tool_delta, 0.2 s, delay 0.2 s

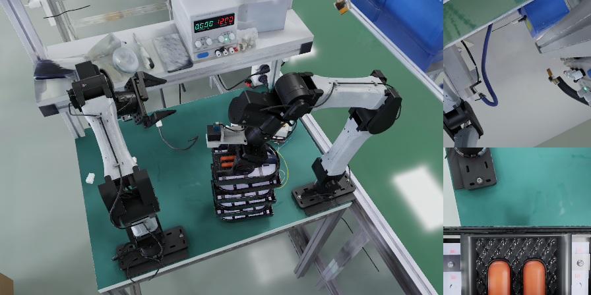R 33 747 506, -48 88 -5, -12 -1 99, 60. L -138 668 640, 82 31 48, -30 -47 83, 79. Camera 1031, 0 81 59, 100 0 0

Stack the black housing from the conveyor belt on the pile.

R503501500500502501459 L500500500
